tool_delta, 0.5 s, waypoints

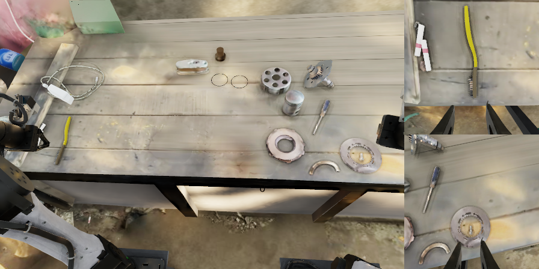R 389 558 303, 16 83 53, 96 0 -28, 20. L -522 607 341, 3 96 28, 100 -1 -7, 35. Camera 700, -8 86 50, 100 9 0

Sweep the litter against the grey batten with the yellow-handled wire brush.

R500500500500500500499 L539503448500516500501
